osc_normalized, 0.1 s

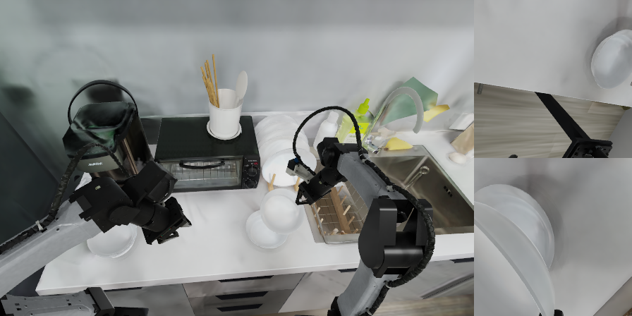R 335 -230 137, 1 38 -92, 62 -73 -29, 5. L 183 111 218, 22 -41 -89, 48 -75 46, 40. Camera -113 -20 813, 68 0 -73, 3 -100 3

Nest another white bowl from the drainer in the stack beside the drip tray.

[-0.054, 0.169, -0.024, 0.012, 0.089, -0.063, 1.00, -0.001, 0.002, -0.003, 0.001, 0.005, 0.000, 0.12]
